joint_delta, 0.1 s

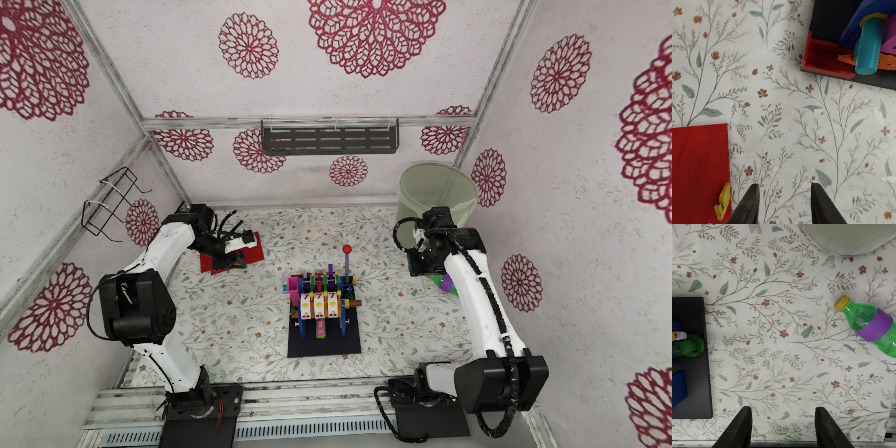R joints 0 76 79 -76 -1 0, 270 -303 234, 32 0 -95, 1 -100 0, 43. L joints 2 106 88 -66 30 78, 368 237 152, 11 -49 -86, -98 -21 -1, 32. Camera -116 -46 884, 65 -3 -76, -4 -100 0

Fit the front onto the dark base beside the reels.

R500500500500500500501 L540570560474459531495
